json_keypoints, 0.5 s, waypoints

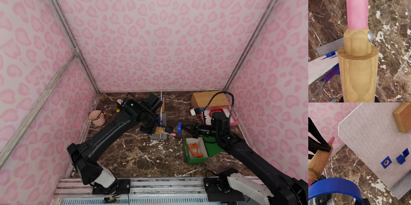R 239 -89 239, 35 90 -27, 71 -44 -55, 3. L 226 65 255, 20 -27 -94, -88 38 -30, 27. Camera -114 59 873, 64 1 -77, -1 -100 -2
{"right": {"points": [197.4, -196.3, 272.1, 230.7, -83.5, 245.5, 247.1, -93.7, 232.9]}, "left": {"points": [201.9, 96.9, 367.8, 205.6, 73.6, 247.8, 246.9, 55.7, 261.8]}}

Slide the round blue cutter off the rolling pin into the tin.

{"right": {"points": [248.8, -222.2, 283.2, 278.0, -121.9, 223.3, 292.0, -133.2, 214.4]}, "left": {"points": [202.0, 96.9, 367.7, 210.4, 71.7, 249.3, 242.6, 57.8, 260.2]}}
